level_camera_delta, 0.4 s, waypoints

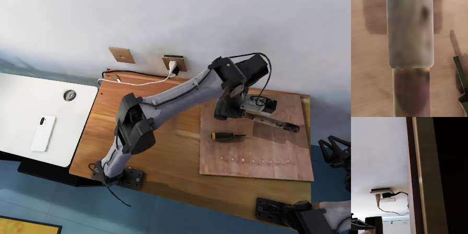R 480 704 125, -54 6 84, -2 100 -8, 50. L 158 610 214, 35 93 -13, -32 -1 -95, 20. Camera 722, -10 94 32, 99 11 0

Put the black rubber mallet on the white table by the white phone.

R500500500500500500499 L356497505500475500480
